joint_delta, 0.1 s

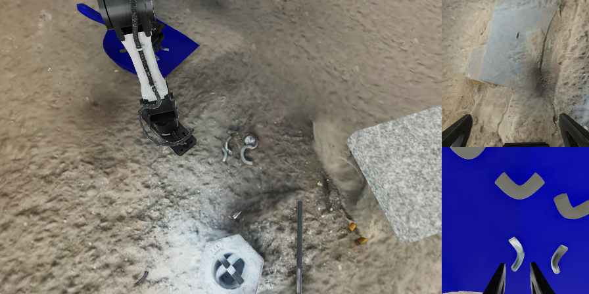R joints -120 99 57 -49 0 -45, -142 -643 27, 0 1 -100, -96 -26 0, 26. L joints 12 78 98 -83 7 12, 280 439 309, 46 -2 -89, -2 -100 1, 94. Camera 151 -13 772, -27 -28 -92, -72 69 0

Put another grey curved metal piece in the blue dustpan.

R516451542403498508499
